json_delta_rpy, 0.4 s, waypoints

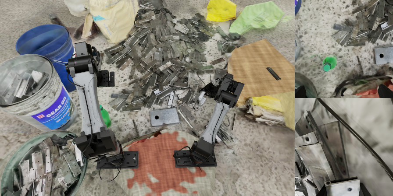R 493 -375 30, 42 46 -78, -44 -65 -62, 39. L 276 249 435, 44 0 -90, 2 -100 1, 95. Camera -193 44 1030, 54 0 -84, -2 -100 -1

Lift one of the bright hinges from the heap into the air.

{"right": {"position": {"x": -0.4, "y": 8.1, "z": 50.6}, "rotation": {"roll": -0.6, "pitch": 0.9, "yaw": -0.1}, "grip": 0.00}, "left": {"position": {"x": 2.1, "y": -8.5, "z": -4.1}, "rotation": {"roll": -4.4, "pitch": -1.8, "yaw": -0.9}}}
